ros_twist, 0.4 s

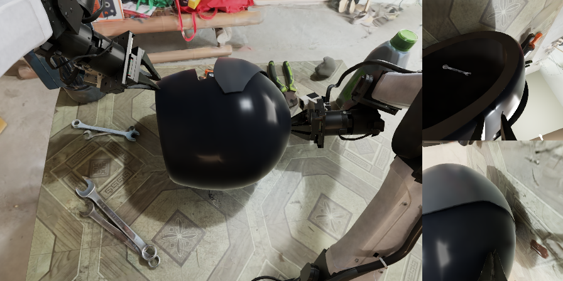R 346 -279 88, 30 87 -38, -34 -27 -90, 0. L 418 11 188, 12 -68 -73, 92 -20 34, 16. Camera 57 -2 552, 50 -18 -85, -18 -98 10

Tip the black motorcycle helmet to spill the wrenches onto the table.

right_twist: {linear: {x: 0.024, y: 0.001, z: -0.014}, angular: {x: 0.12, y: 0.09, z: 0.01}}
right_gripper: {position: 0.000}
left_twist: {linear: {x: -0.109, y: 0.020, z: 0.077}, angular: {x: -0.04, y: 0.55, z: 0.30}}
left_gripper: {position: 0.088}
